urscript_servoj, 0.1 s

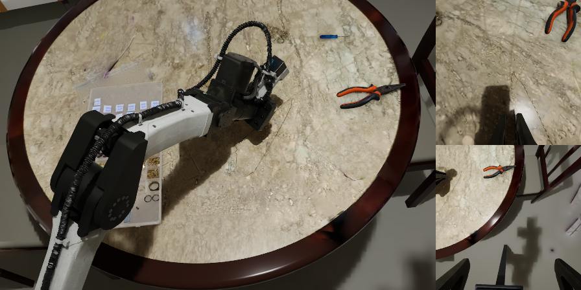R joints -12 76 99 -84 -6 -12, 273 -349 329, 49 0 -87, 3 -100 1, 94. L joints -32 141 104 -6 12 11, 519 -51 38, 50 -55 -67, -74 -68 0, 12. Camera 10 -17 727, 50 10 -86, 5 -99 -9
servoj([-0.2070, 1.3298, 1.7294, -1.4677, -0.1068, -0.2066]) # right
rq_move(0) # right
servoj([-0.5571, 2.4613, 1.8196, -0.1087, 0.2014, 0.1841]) # left
rq_move(221) # left

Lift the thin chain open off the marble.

servoj([-0.5686, 2.5080, 1.8904, -0.1246, 0.1908, 0.1698]) # left
rq_move(223) # left
